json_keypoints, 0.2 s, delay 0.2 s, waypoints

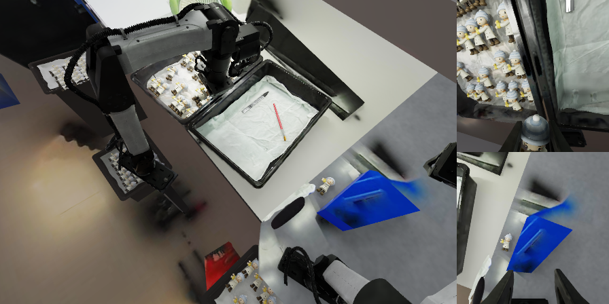R 272 -352 314, 46 1 -89, 0 -100 -1, 43. L 284 215 189, 9 26 -96, -41 -87 -28, 28. Camera -84 -76 715, 37 23 -90, 53 -85 0
{"right": {"points": [216.1, -353.9, 420.6, 271.7, -321.1, 314.7, 271.9, -383.8, 313.9]}, "left": {"points": [273.2, 183.8, 303.8, 274.4, 194.1, 181.9, 294.1, 236.0, 195.1]}}

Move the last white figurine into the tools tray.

{"right": {"points": [216.6, -353.5, 420.9, 272.6, -321.3, 315.1, 272.5, -383.4, 314.4]}, "left": {"points": [328.7, 304.6, 321.6, 328.2, 310.6, 201.3, 335.2, 329.2, 203.9]}}
